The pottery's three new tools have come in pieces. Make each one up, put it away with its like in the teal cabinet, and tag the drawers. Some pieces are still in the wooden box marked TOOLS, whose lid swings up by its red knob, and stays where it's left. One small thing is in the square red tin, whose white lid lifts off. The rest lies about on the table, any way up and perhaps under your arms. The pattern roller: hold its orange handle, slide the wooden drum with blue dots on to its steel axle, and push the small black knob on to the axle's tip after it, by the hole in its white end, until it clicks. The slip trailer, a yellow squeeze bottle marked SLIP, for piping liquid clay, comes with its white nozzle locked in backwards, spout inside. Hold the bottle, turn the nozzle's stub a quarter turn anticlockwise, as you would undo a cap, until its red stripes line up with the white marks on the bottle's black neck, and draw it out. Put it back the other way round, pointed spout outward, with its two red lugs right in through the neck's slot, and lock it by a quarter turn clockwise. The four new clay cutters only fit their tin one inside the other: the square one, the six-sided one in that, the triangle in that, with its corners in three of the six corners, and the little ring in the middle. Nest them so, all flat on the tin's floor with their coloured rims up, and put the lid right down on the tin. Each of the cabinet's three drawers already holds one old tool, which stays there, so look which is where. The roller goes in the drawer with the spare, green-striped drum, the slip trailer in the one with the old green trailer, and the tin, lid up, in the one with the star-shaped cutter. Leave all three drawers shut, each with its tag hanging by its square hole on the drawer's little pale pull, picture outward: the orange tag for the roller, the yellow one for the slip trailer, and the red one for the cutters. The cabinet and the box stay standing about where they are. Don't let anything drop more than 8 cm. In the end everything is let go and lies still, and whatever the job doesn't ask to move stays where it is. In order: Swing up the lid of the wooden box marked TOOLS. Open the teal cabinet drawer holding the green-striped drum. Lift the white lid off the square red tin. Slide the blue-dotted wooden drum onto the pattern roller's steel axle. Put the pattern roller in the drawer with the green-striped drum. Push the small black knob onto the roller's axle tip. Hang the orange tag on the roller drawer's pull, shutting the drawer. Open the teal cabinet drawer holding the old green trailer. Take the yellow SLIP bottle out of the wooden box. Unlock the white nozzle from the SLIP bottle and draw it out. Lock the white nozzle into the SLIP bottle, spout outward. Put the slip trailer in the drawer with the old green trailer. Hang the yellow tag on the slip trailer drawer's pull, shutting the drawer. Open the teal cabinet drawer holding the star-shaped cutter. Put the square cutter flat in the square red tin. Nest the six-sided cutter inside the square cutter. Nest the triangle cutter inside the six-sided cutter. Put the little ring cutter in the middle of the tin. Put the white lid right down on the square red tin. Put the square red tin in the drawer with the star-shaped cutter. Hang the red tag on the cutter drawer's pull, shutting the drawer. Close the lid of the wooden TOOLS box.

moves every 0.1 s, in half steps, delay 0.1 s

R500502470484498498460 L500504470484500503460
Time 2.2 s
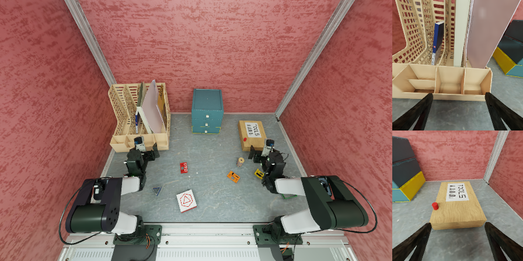C551 R595679365511529595599497489093 L437674366497529596599489506094

R498506442467496498460 L500508441466502505460
R498490418458496498465 L501492417459502506465
R498492408454494498486 L500494406454504509485
R497506403446494497493 L501508404448504509492
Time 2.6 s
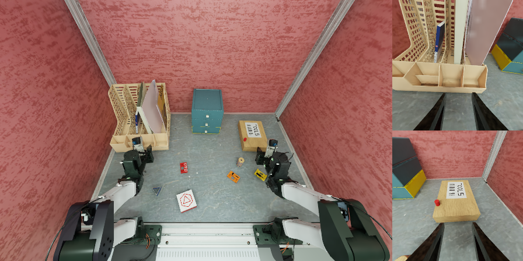C551 R596673358511536593599496490044 L437669358497536593599491506043

R495508404443492498500 L501510404443504509500
R495502402443492498500 L500506400444506507500
R495498398444494501500 L501500398447506506500
R495506415455494501500 L499506415456504505500
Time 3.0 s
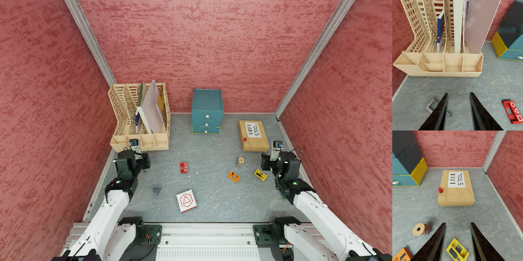C551 R595667345509553585600494493041 L438664346497553585600496506040

R495500415457494501500 L501504415456506503500
R494494411456494503500 L501496411456506503500
R494472406456494503500 L501478404457508501500
R497474422467494503500 L504476420468506501500
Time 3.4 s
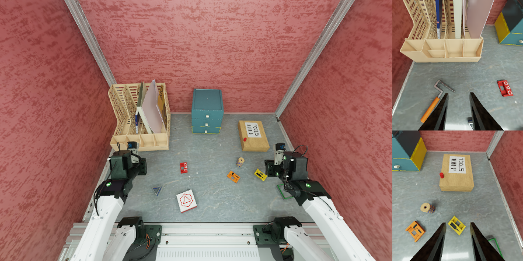C551 R595664334507568573600493497041 L438661335497567574600499505040

R496468401457494506500 L504472401460508500500
R496464377449494507500 L507466377449510499500
R497432382454496509500 L500438377452508497500
R499420393462496510500 L499424387458506498500
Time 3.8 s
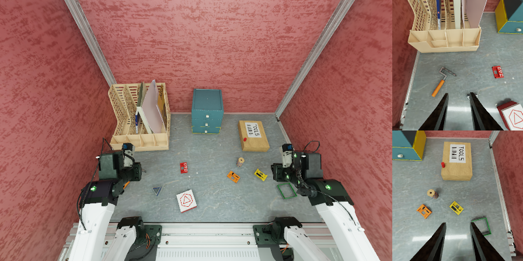C551 R595655322505578562600495498041 L437652322498577564600500503039

R497456420469496508500 L503460416467506497500
R493494444475494506500 L509496441474506497500
R488520464479494505500 L510520461479506494500
R489514477486494503500 L509516476487504495500
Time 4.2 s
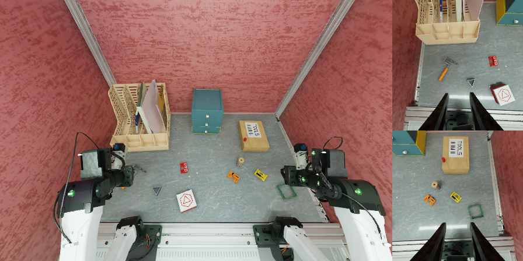C551 R596645312504584554600497497041 L436643312498584555600501502039

R492508486493496502500 L507508488492504497500
R493504491495496502500 L505504491494504498500
R494502493 L504502495
R494500498
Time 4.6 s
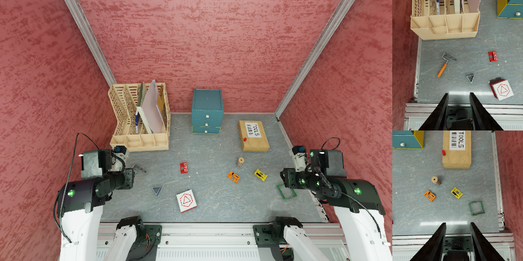C551 R596647310502586551600498499041 L437644310500586551600500501039

hold
L499496502
L499496502
R499496502 L499496502
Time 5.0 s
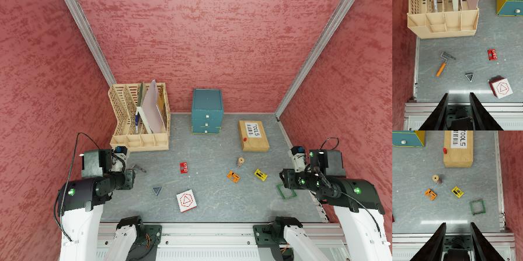C551 R595647310501587550600499500041 L437645310501587550600499500039

R502496501 L499496502
R502496501 L499496502
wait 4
R499500532509504499500
R496500563518506498500
R497502590527510497500
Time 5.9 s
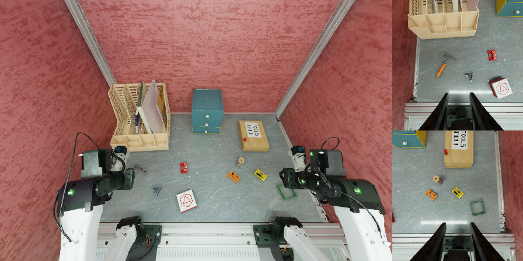C551 R595646311501586551600499501041 L437644310501587550600499500039

R501506579522512497500
R498512580522512497500
R494516587522512497500
R486526595522508497500
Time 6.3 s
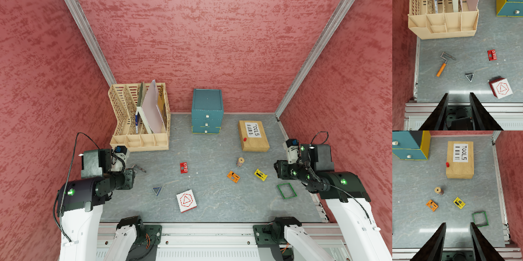C551 R593648322501581558600498500041 L437644310501587550600499500039

R493520576518510498500
R493516576520510499500
R491516582522508499500
R485522593522506499500
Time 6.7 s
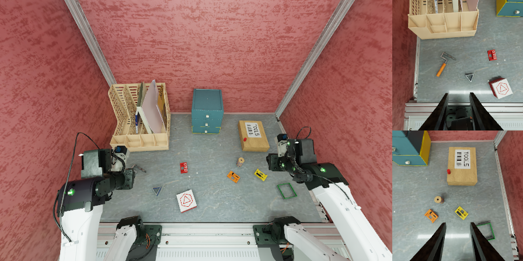C551 R590653333502579562600498499041 L437644310501587550600499500039

R491520571518506498500
R490518573520508499500
R488516579522508499500
R485526593521508501500
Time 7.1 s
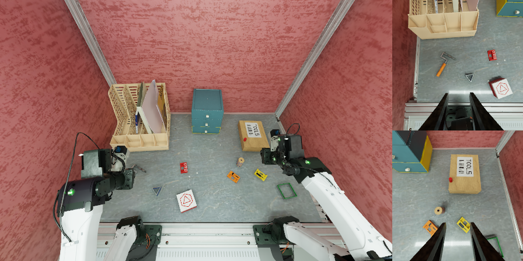C551 R587657343502575566600497499041 L437644310501587550600499500039

R490522569517508500500
R490518569519508501500
R488514574521508501500
R484524590523508502500
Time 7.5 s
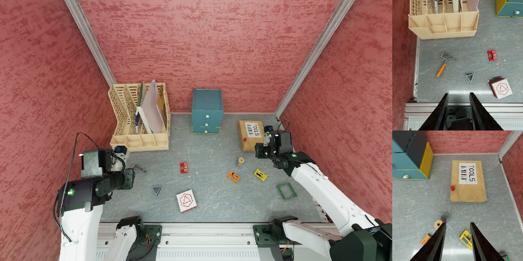C551 R585661354503572569600498499041 L437644310501586550600499500039

R490520567516508502500
R489518566518506502500
R489518564516506502500
R488528568515506501500
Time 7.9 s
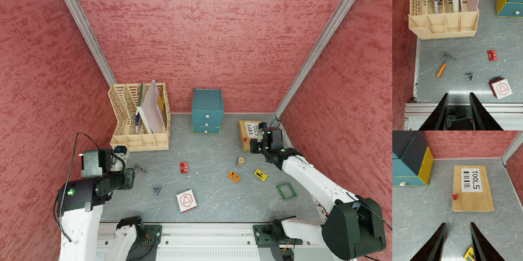C551 R582666364502569572600498498041 L437644310501586550600499500039

R489524558512506502500
R491514548514506503500
R494504538514506503500
R495504532512506502500
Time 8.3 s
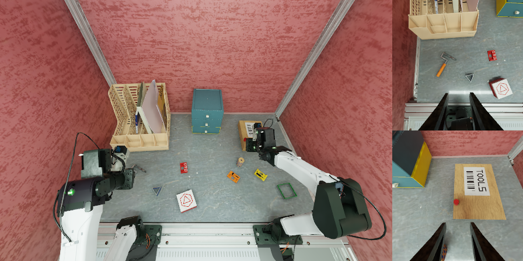C551 R581674370502569572600498498041 L437644310501586550600499500039

R495508526508506501500
R496508522508506501500
R497508520506506500500
R499508519508506501500
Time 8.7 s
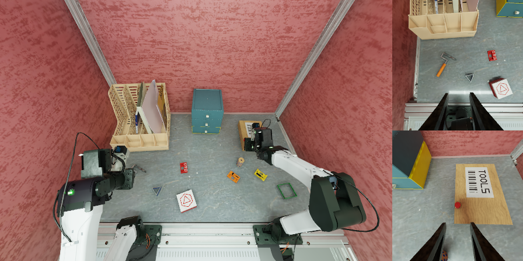C551 R580677372502569572600499498041 L437644310501586550600499500039

R500510517506506500500
R501508515506506500500
R500506513506506500500
R501502509506506500500
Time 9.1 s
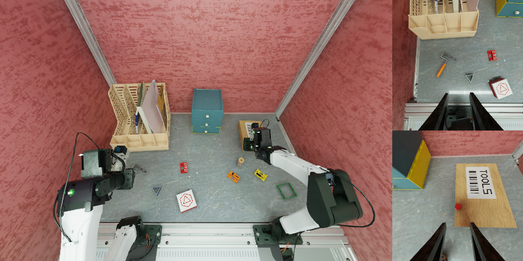C551 R580678374502569573600499498041 L437644310501586550600499500039

R501500509506506500500
R502502507504506499500
R502502505504506499500
R502502505504506499500
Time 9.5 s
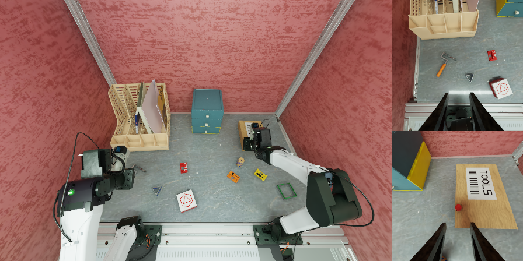C551 R580678374502568573600499498041 L437644310501586550600499500039

R502502505504506499500
R502504501
R503506499
R501508496
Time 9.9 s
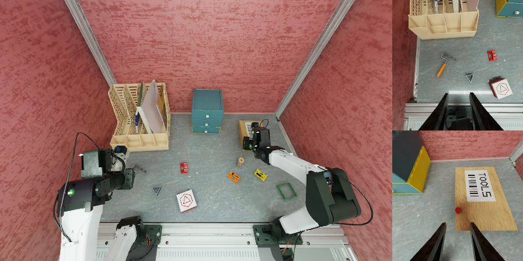C551 R580678375504566575600499495041 L437644310501586550600499500039

R501506496
R501504496
hold
hold
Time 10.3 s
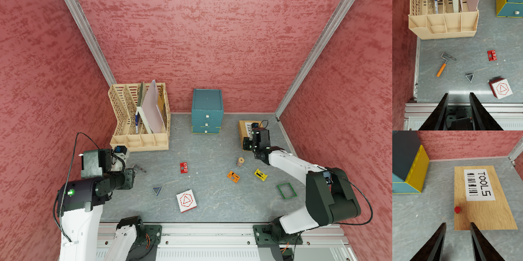C551 R580678375505566575600499495041 L437644310501586550600499500039

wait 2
R498510516
R498518533502498501500
R498516533
R498506540
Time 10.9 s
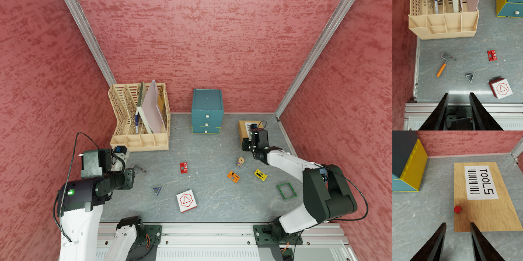C551 R580683376505568573600498495041 L437644310501586550600499500039

R497490544510496502500
R496490545510496502500
R498492540508496503500
R499492532506498502500
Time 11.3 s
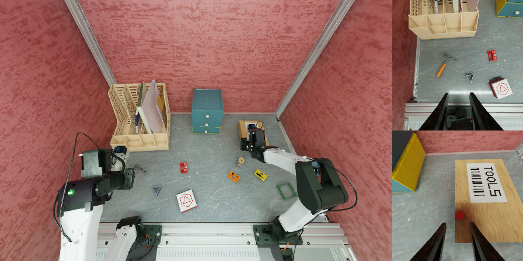C551 R579686379505568573600498495041 L437644310501586550600499500039

R500492530506498502500
R498492529506498502500
R500496528
R500496528
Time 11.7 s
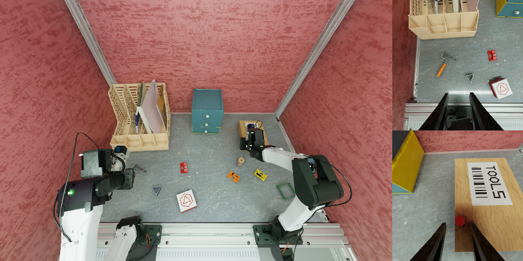C551 R579688381505568573600498495041 L437644310501586550600499500039

R502494524
R501494520
R502494513
R500494511
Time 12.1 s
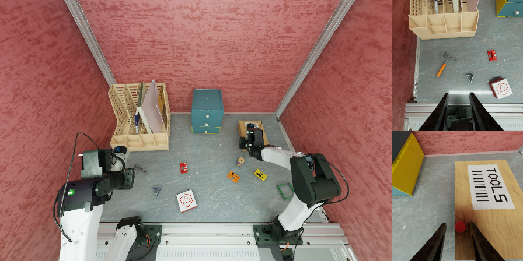C551 R579689383505567574600499495041 L437644310501586550600499500039

R500494511
R500494511
R501494509
R500494506
R499496504
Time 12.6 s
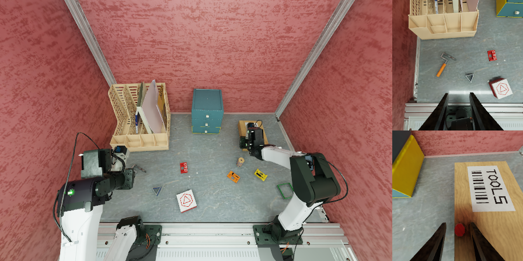C551 R579688384504567574600499495041 L437644310501586550600499500039

hold
hold
hold
R501502498498500499495
R501502498498500499495
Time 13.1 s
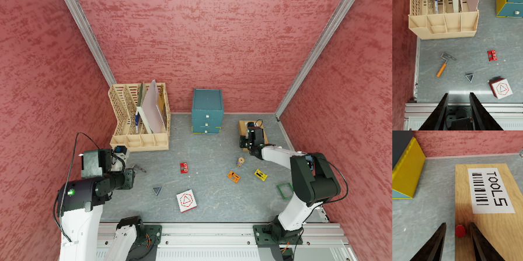C551 R579688385504566575600499495041 L437644310501586550600499500039

R501502498498500499493
R501502498498500499493
R501500498498500499493
R500500500500500500493
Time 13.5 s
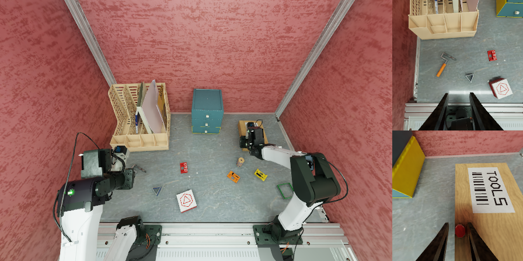C551 R579688384504567574600499496031 L437644310501586550600499500039

R500500500500500500493
R500500500500500500493
R500500500500500500493
R500500500500500500493
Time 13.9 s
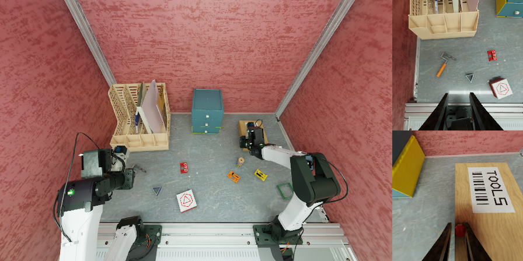C551 R579688384504567574600499496021 L437644310501586550600499500039

R500500500500500500493
R498500499500500500493
R498500499500500500494
R500500500500500500495
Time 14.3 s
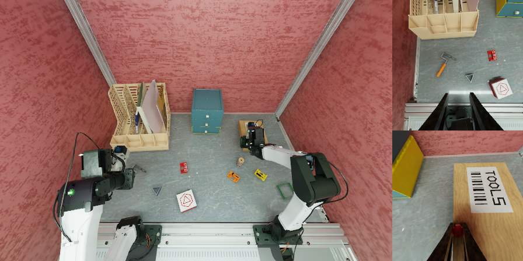C551 R580688384505567574600499495015 L437644310501586550600499500039

R500500500500500500495
R500500500500500500506
hold
hold
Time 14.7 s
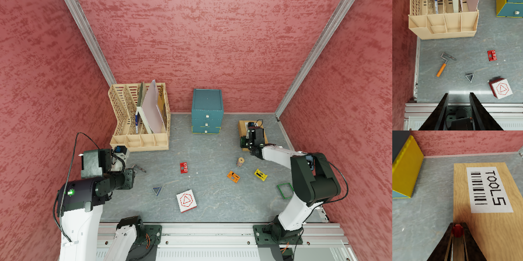C551 R580688384505567574600499495015 L437644310501586550600499500039

hold
R494490498500498513500
R489482494497496526500
R489468494497494537500
R490456492498494546500
R492448493500496551500
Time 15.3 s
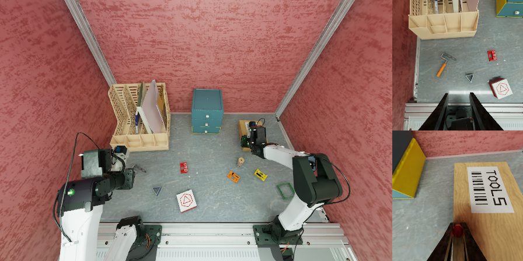C551 R580686384499568574600505496015 L437644310501586550600499500039

R495448492500496551500
R498448493500496551500
R500448494500496551500
R503450492500496551500
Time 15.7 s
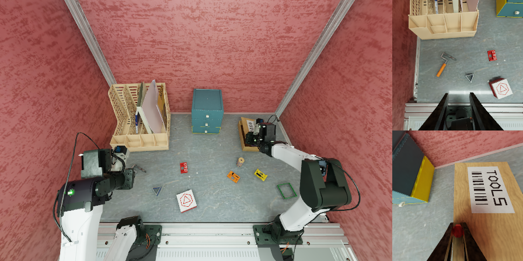C551 R582679384485566574597525497015 L437644310501586550600499500039

R505450493499496549500
R507450494499496549500
R508452495499498549500
R512452491501498549500
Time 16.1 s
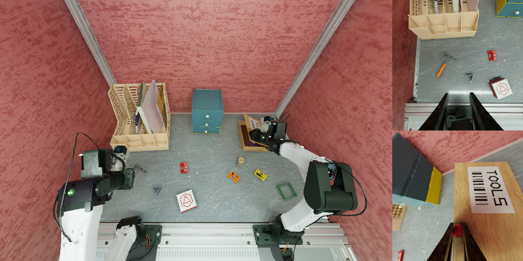C551 R584673385472561574590544497015 L437644310501586550600499500039

R514454492501498549500
R515454493502498548500
R518456492500498547500
R524460494501498545500
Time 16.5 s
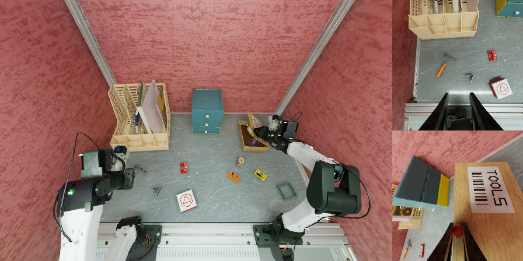C551 R588667384461553575579562497015 L437644310501586550600499500039

R525464494500498540500
R515474495502498530500
R512480496500498528500
R514482497501498526500
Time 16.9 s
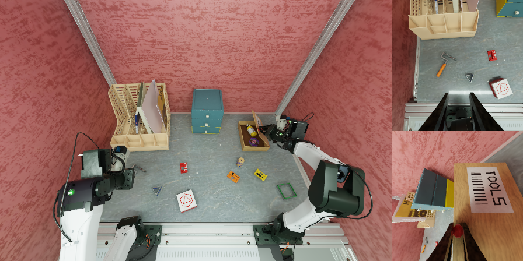C551 R593662384454545576567574497015 L437644310501586550600499500039

R516482497501498526500
R511484498501498522500
R510488497499498519500
R511490498500498517500
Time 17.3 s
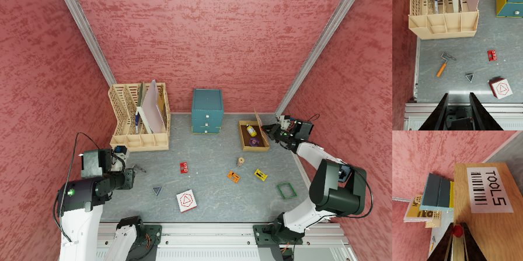C551 R596660384450540576560580497015 L437644310501586550600499500039

R513490498500500517500
R513490498500500517500
R511494498500500513500
R507496498498500510500
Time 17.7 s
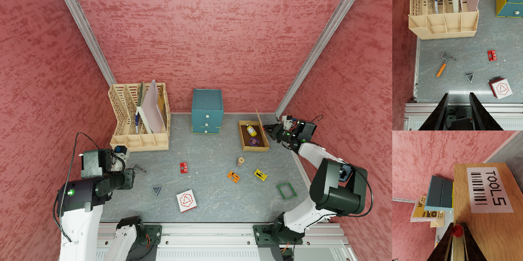C551 R598659384447537577554584497015 L437644310501586550600499500039

R504496499500500506500
hold
hold
hold
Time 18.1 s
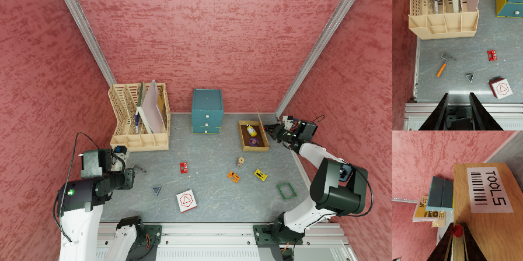C551 R598659384447536577553585497015 L437644310501586550600499500039

hold
hold
hold
hold
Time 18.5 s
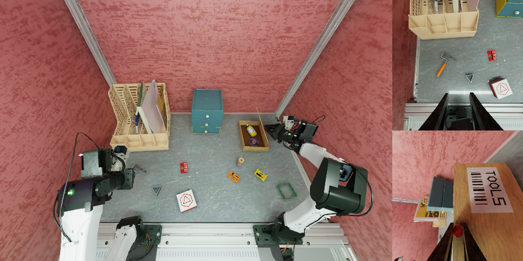C551 R598659384446535577552585497015 L437644310501586550600499500039

hold
R498500499499500502522
R498500499499500502522
R498500499500500500513
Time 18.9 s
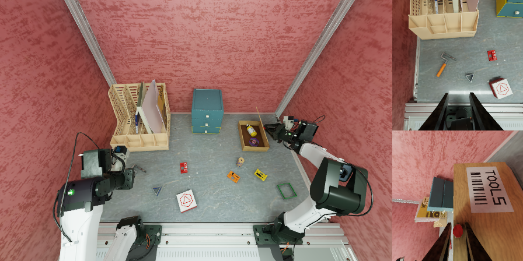C551 R598659384446535577550586496029 L437644310501586550600499500039

hold
hold
hold
R512502473498498495500
R524502445492498493500
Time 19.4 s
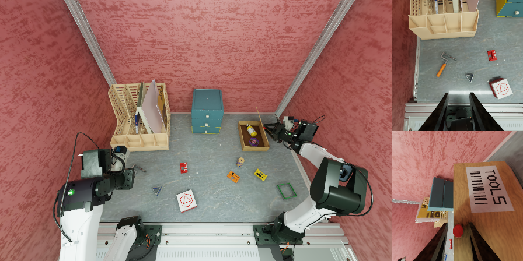C551 R599659384446535576550586496035 L437644310501586550600499500039

R522502446491498495500
R506484430491500484500
R489476419491502473500
R483476417490504469500
